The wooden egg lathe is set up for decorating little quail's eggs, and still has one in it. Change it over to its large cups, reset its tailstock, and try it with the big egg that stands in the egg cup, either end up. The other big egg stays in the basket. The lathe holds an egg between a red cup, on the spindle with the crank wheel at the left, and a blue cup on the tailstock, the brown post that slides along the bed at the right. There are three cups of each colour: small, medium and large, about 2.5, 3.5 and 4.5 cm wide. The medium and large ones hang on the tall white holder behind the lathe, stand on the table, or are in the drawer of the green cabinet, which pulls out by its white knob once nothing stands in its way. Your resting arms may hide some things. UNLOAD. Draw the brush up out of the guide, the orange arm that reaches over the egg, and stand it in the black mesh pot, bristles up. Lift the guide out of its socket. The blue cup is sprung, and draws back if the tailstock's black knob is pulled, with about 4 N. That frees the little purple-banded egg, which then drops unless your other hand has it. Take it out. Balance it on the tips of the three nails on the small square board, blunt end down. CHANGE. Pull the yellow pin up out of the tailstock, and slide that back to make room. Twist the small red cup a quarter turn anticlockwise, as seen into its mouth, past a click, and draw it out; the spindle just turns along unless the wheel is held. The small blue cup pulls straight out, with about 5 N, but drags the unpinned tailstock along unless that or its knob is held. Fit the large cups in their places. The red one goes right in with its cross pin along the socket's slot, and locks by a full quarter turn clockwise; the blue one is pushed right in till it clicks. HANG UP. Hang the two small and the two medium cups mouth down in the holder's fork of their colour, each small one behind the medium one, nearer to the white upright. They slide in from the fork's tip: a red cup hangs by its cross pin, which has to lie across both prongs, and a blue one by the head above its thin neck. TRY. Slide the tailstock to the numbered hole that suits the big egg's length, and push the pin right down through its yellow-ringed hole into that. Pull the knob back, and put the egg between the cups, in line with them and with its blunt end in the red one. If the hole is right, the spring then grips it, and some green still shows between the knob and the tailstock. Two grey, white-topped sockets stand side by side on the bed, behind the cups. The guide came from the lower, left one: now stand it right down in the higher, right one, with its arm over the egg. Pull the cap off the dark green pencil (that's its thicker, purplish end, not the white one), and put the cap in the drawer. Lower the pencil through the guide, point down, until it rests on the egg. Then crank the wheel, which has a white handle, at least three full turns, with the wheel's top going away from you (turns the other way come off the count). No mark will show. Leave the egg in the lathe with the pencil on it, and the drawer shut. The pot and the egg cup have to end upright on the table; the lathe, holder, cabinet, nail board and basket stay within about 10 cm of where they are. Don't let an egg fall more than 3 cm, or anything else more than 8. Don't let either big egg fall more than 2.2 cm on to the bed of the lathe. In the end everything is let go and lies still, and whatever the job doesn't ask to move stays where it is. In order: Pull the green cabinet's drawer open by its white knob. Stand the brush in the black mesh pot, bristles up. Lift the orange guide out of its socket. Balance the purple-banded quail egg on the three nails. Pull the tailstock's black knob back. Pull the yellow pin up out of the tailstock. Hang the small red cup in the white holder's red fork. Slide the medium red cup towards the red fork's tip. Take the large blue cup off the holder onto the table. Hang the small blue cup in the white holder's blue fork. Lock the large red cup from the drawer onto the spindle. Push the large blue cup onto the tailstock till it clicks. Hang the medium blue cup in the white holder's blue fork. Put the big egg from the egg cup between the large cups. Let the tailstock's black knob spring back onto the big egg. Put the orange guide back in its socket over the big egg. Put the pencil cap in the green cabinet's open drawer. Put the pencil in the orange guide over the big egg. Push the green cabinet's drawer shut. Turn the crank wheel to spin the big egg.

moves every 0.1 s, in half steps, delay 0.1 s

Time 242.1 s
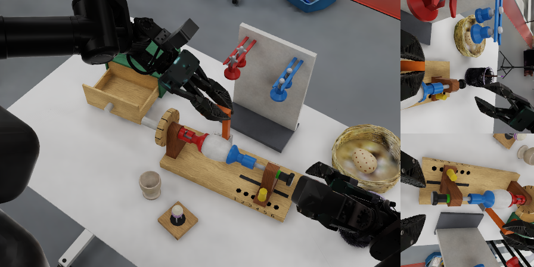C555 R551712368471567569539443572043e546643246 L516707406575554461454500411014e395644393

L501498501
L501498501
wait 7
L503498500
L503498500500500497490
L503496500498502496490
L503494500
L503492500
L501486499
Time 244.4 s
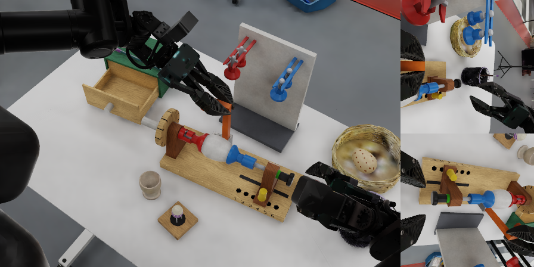C555 R551712368471567569539443572043e546643246 L516702406575553460453500412014e394642394

L503482500
L501480499
L500484500
L500492503
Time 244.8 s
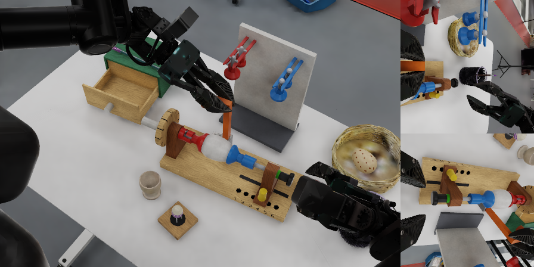C555 R551712368471567569539443572043e546643246 L517700406575553460453500412014e394641395

hold
hold
L500496500
L500496500
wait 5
L500498497501492501490
L500496497501484501490
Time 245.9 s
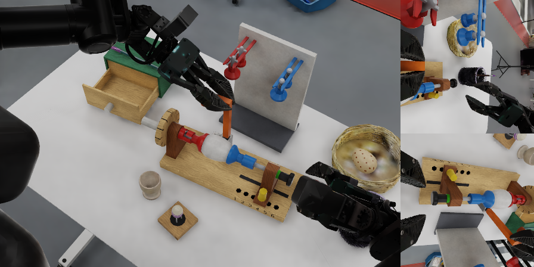C555 R551712368471567569539443572043e546643246 L517699407576553463456501410014e392640395

L498494493501476501490
L498496493500468503490
L498498490500466503490
L499500492500466500490
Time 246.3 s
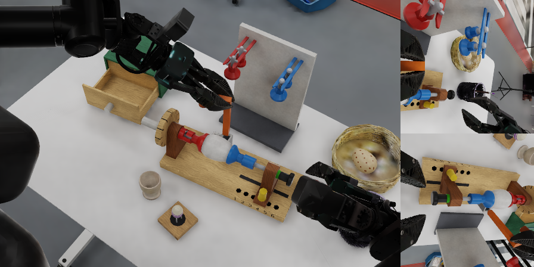C555 R551712368471567569539443572043e546643246 L517698407582554481477501403014e385640395

L498502493500466500490
L497504492499464501490
L499502492499466501490
L498504493500466500490
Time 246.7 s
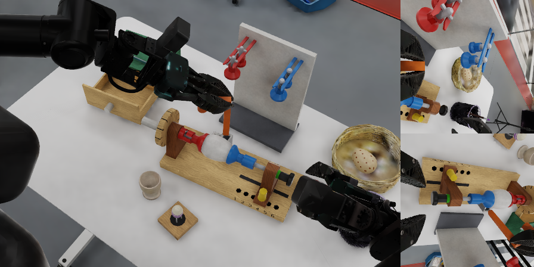C555 R551712368471567569539443572043e546643246 L517698408584555504504501400014e380643394

L498504496500464500490e498536485
L498504490497466500490e505540483
L503502487497466500490
L502504491499464499490
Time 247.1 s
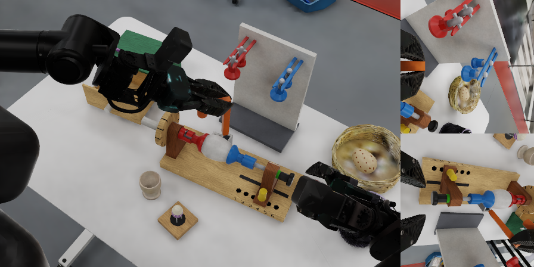C555 R551712368471567569539443572043e546643246 L516698409579555526531502405014e381649391

L504504490499466499490
L502504491497466500490
L504502493499464499490
L504502493499464499490
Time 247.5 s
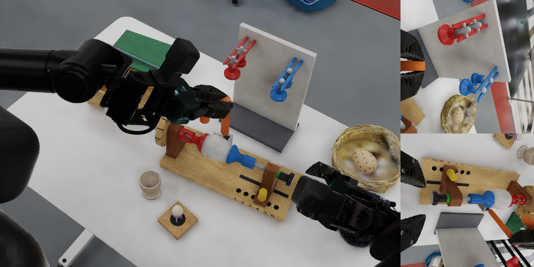C555 R551712368471567569539443572043e546643246 L516697410570554547555501417014e387656387

L502506491497466500490
L501504496499464501490
L500506497499464501490
L502506494499464499490e554540457
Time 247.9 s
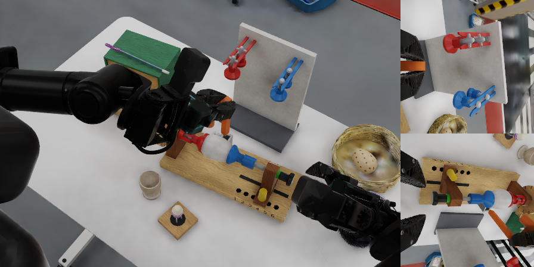C555 R551712368471567569539443572043e546643246 L515698409555554563575501434014e396662382

L501508499500466500490e551538454
L501512496497470500490
L501512499499478501490
L501512499500486500490
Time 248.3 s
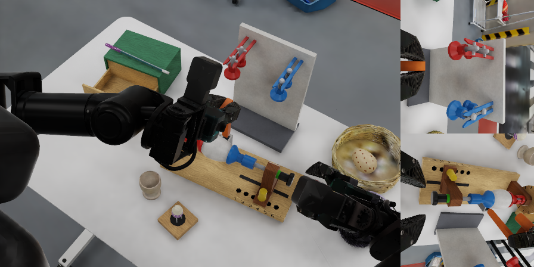C555 R551712368471567569539443572043e546643246 L515698409541554573587501451014e404667375

L500508500500494500490
L500508497
L500504497
L500504497
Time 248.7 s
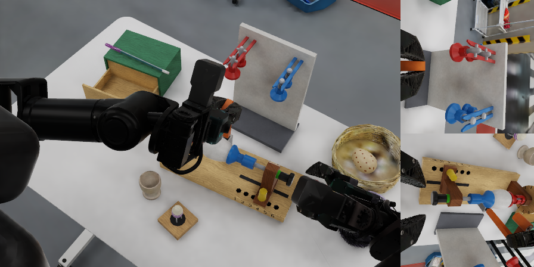C555 R551712368471567569539443572043e546643246 L515699409539554574588501453014e406668374

L500504497
L500504497
L500502497
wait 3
L500506500
L497510500
L497510500
L499508501
L499512501
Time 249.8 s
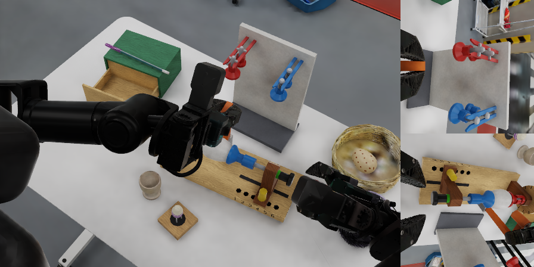C555 R551712368471567569539443572043e546643246 L515701409539554575588501453014e406669373

L499518501
L499518501
L499520499
L500516500503500500490
